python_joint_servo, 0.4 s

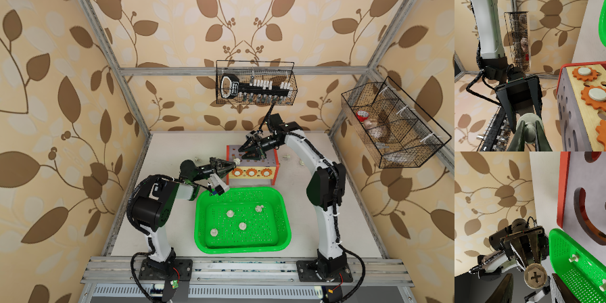R joints 20 129 125 -66 -68 34, 399 4 234, -20 92 -35, -14 -38 -92, 40. L joints -17 106 43 80 61 76, 347 44 220, 18 -97 13, 3 -12 -99, 12. Camera -112 57 875, 63 2 -77, 1 -100 -1
right.servo_j([0.345, 2.243, 2.174, -1.153, -1.187, 0.588])
right.gripper.move(0.040)
left.servo_j([-0.301, 1.852, 0.756, 1.388, 1.071, 1.326])
left.gripper.move(0.012)

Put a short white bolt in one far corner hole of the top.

left.servo_j([-0.301, 1.851, 0.759, 1.390, 1.062, 1.323])
left.gripper.move(0.000)
